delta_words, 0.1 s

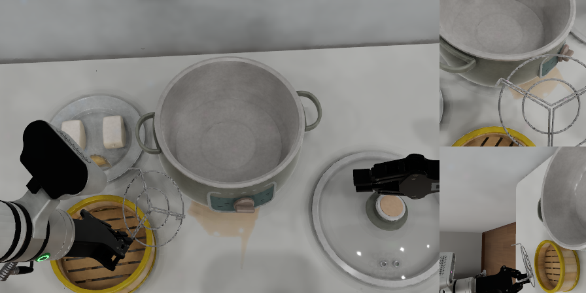R 174 521 209, -93 35 8, 35 93 1, 16. L -135 636 165, 36 91 19, 68 -12 -72, 4. Camera 796, 0 90 44, 100 0 0

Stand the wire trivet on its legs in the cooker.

R left 29 up 16 near 3 ccw 1 tipleft 7 close 1 L right 19 up 9 away 4 tipaway 5 cw 2 tipright 7 close 4
